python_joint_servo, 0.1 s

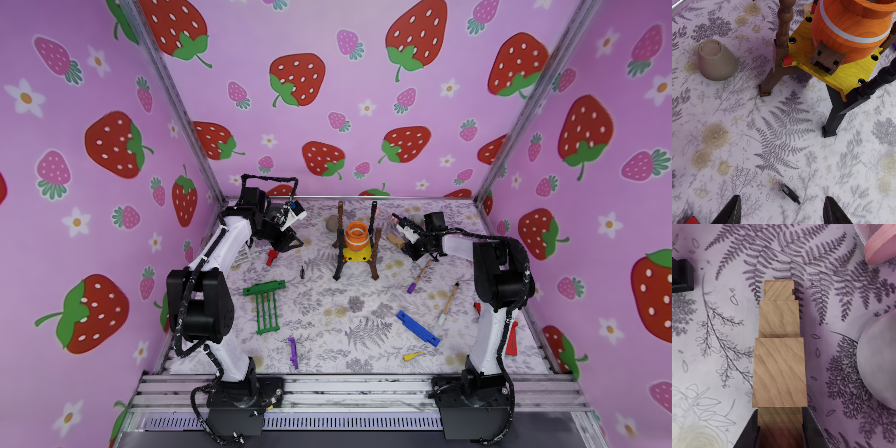R joints 5 117 71 -13 -19 -28, 468 -206 26, 46 36 -81, 63 -78 1, 22. L joints -3 99 84 -51 35 45, 395 186 185, 29 -60 -74, -84 -53 10, 49. Camera -124 55 882, 64 0 -77, 0 -100 -1
right.servo_j([0.095, 2.041, 1.237, -0.227, -0.333, -0.491])
right.gripper.move(0.022)
left.servo_j([-0.044, 1.734, 1.474, -0.898, 0.616, 0.793])
left.gripper.move(0.049)

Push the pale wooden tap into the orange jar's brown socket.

right.servo_j([0.094, 2.008, 1.261, -0.284, -0.333, -0.492])
right.gripper.move(0.000)
left.servo_j([-0.044, 1.734, 1.474, -0.897, 0.616, 0.793])
